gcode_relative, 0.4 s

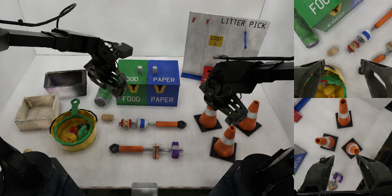R 215 -241 162, 23 -31 -92, -86 -50 -5, 58. L 301 117 181, 20 -10 -97, -65 -76 -6, 66. Camera -257 -6 697, 72 1 -70, 1 -100 0

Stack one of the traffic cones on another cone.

T1 G91 G1 X-11.7 Y-1.3 Z0.1 A-2.0 B-0.7 C-5.3 S57.6
